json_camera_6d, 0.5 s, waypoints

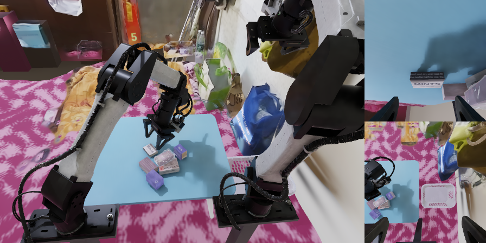R 224 -189 581, -7 31 95, 100 -4 9, 94. L -107 72 815, -37 84 40, 60 55 -58, 73. Camera 649, 4 -74 -67
{"right": {"position": [0.224, -0.189, 0.581], "rotation": [-0.064, -0.949, 0.307, 0.996, -0.040, 0.086], "gripper": 0.094}, "left": {"position": [-0.107, 0.072, 0.815], "rotation": [0.704, -0.026, 0.710, 0.604, 0.548, -0.579], "gripper": 0.073}}

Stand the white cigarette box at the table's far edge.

{"right": {"position": [0.224, -0.189, 0.581], "rotation": [-0.064, -0.949, 0.307, 0.996, -0.040, 0.086], "gripper": 0.094}, "left": {"position": [-0.113, 0.093, 0.830], "rotation": [0.705, -0.029, 0.709, 0.604, 0.548, -0.578], "gripper": 0.072}}
